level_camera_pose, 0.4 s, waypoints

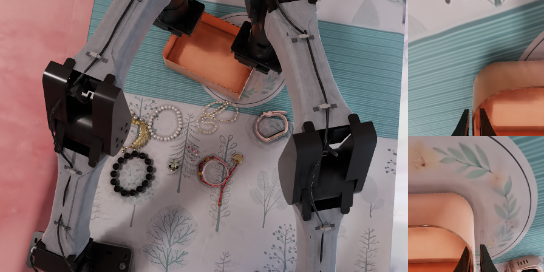R 105 716 250, -2 100 -7, 90 -2 -44, 13. L -55 715 331, 2 100 3, 90 0 -44, 14. Camera 751, 0 99 15, 100 0 0
R526679313498600493590498456013 L486679333502600503590500456014

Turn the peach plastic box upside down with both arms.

R526678313498600493590499456000 L486679333502600503590500456000
